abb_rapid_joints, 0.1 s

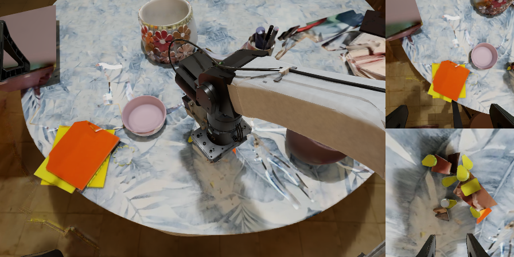R joints 40 108 76 -58 1 1, 265 -37 54, 1 -2 -100, 62 -79 2, 35. L joints 13 78 98 -84 7 12, 276 294 304, 44 -2 -90, -2 -100 1, 92. Camera 54 6 556, 46 3 -89, 3 -100 -1
T_ROB_R: MoveAbsJ [39.6,107.8,75.9,-58.1,1.3,1.4], vmax, fine, tool0;
T_ROB_R: g_MoveTo 35.5;
T_ROB_L: MoveAbsJ [13.1,78.0,98.0,-84.5,6.8,12.3], vmax, fine, tool0;
T_ROB_L: g_MoveTo 92.2;

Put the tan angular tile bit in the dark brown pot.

T_ROB_R: MoveAbsJ [40.0,108.3,75.1,-57.2,0.3,0.4], vmax, fine, tool0;
T_ROB_R: g_MoveTo 35.1;
